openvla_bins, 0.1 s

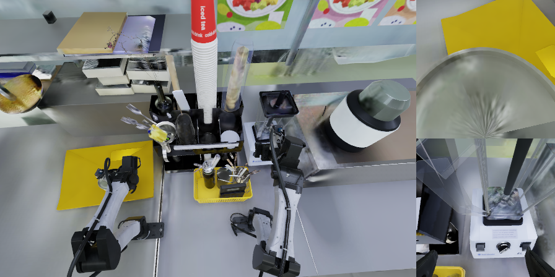R 256 24 755, -2 -40 91, 100 -4 1, 92. L -453 218 851, -72 24 65, 20 -83 53, 86. Camera 974, -1 -53 -85

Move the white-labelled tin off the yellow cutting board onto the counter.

128 128 128 128 128 128 255 126 129 127 128 127 126 199
